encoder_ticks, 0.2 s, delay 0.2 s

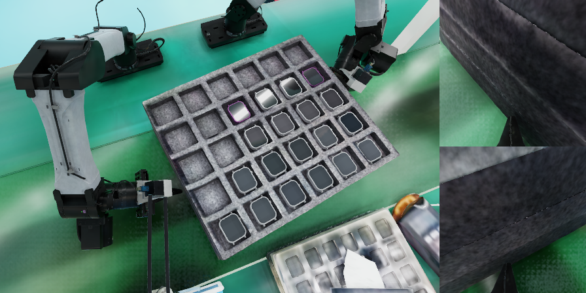R joints -21 140 94 -64 -66 -101, 415 -166 26, 20 90 -39, 94 -28 -17, 0. L joints 44 124 66 -39 66 78, 346 289 30, 60 -69 -41, -63 -72 30, 0. Camera 588 -158 690, -34 18 -92, 39 92 4
1806,3638,3112,1320,1303,894,0,2546,3461,2801,1606,2796,2935,0

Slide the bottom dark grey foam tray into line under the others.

1834,3627,3098,1269,1247,895,0,2513,3460,2793,1557,2852,2945,0
